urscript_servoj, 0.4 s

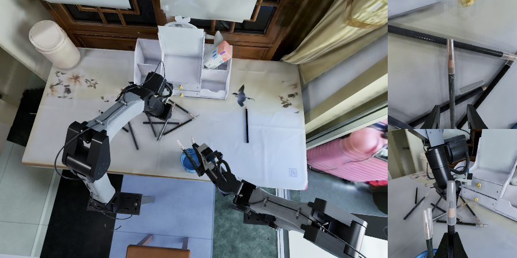R joints 67 79 21 49 26 4, 213 5 164, 75 65 -14, 65 -76 0, 7. L joints -20 112 80 -47 12 -3, 369 140 49, 11 -26 -96, -32 -92 21, 33. Camera 51 0 885, 30 2 -95, 8 -100 0
servoj([1.1747, 1.3748, 0.3711, 0.8479, 0.4580, 0.0694]) # right
rq_move(235) # right
servoj([-0.3430, 1.9487, 1.3998, -0.8242, 0.2029, -0.0593]) # left
rq_move(163) # left

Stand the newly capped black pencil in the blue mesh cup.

servoj([1.1964, 1.4532, 0.3313, 0.9353, 0.4865, 0.0837]) # right
rq_move(255) # right
rq_move(160) # left
